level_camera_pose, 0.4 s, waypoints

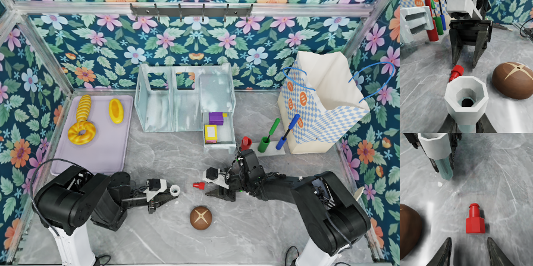R 46 829 286, -81 59 6, 9 3 100, 45. L -79 809 257, 96 22 19, 20 0 -98, 21. Camera 853, 1 85 53, 100 -1 0
R512707321419559506509503600045 L480702314596522519520500402021

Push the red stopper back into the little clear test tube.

R508708324419558508510500599046 L480702314596522519520500402011
